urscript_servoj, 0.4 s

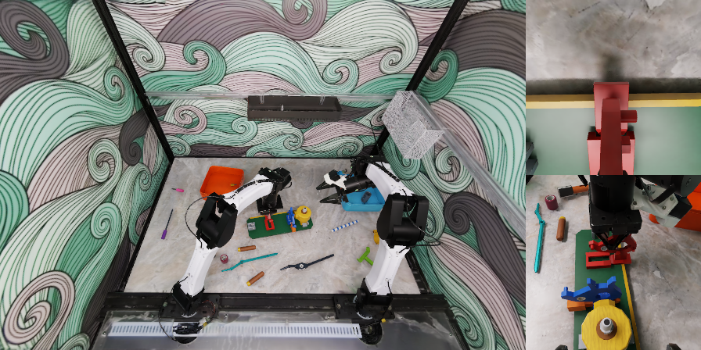R joints -3 115 98 -86 -62 -107, 355 -176 195, -5 88 -47, 100 9 5, 58. L joints -39 129 111 -72 -1 -51, 338 28 71, 2 0 -100, 19 -98 0, 8. Camera -135 54 887, 65 0 -76, 1 -100 1
servoj([-0.0479, 2.0154, 1.7040, -1.4941, -1.0742, -1.8719]) # right
rq_move(99) # right
servoj([-0.6762, 2.2452, 1.9353, -1.2606, -0.0098, -0.8832]) # left
rq_move(233) # left

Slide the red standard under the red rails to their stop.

rq_move(98) # right
servoj([-0.7050, 2.1898, 1.8693, -1.2482, 0.0046, -0.9264]) # left
rq_move(250) # left
